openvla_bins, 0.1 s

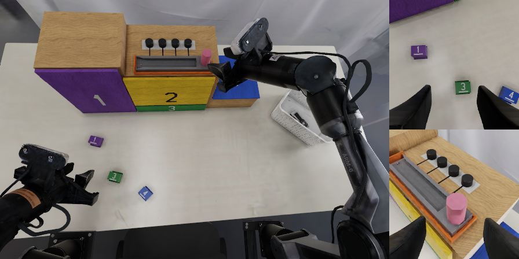R 64 -170 489, -67 -36 65, 66 -70 28, 55. L -269 98 467, 8 -19 98, 94 33 -1, 44. Camera 707, 9 -30 -95

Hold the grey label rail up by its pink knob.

123 124 134 128 128 128 143 128 128 128 128 128 128 112
